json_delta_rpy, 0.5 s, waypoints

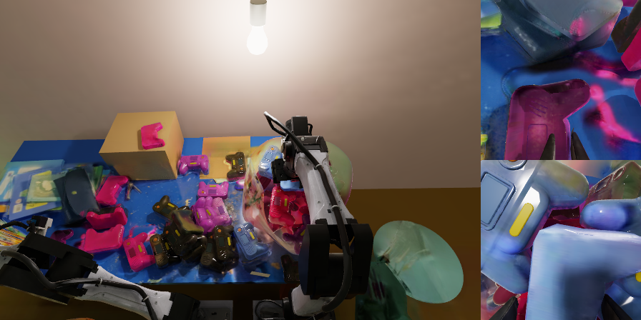R 364 -140 176, 39 -1 -92, 10 -99 5, 69. L 203 590 38, 66 -6 -75, -9 -100 0, 12. Camera -105 -8 817, 64 2 -77, 0 -100 -3

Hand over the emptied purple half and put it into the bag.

{"right": {"position": {"x": 4.8, "y": 0.3, "z": 27.6}, "rotation": {"roll": 0.0, "pitch": -1.5, "yaw": 0.1}, "grip": 0.74}, "left": {"position": {"x": 0.4, "y": -7.7, "z": 8.9}, "rotation": {"roll": -1.5, "pitch": 0.3, "yaw": 0.0}, "grip": 0.00}}
